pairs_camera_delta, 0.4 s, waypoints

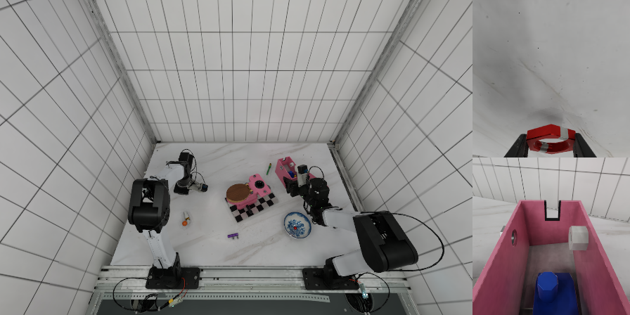R 259 93 902, -34 -49 80, 94 -24 24, 63. L -268 161 966, -23 48 85, -11 85 -51, 39. Camera 882, 0 -64 -76

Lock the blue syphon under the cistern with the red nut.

R: position x=-5 y=-65 z=-63 rotation rx=+1.5 ry=-6.8 rz=-0.9 grip=-41 | L: position x=+38 y=-65 z=+28 rotation rx=+15.0 ry=+1.9 rz=-9.8 grip=-39
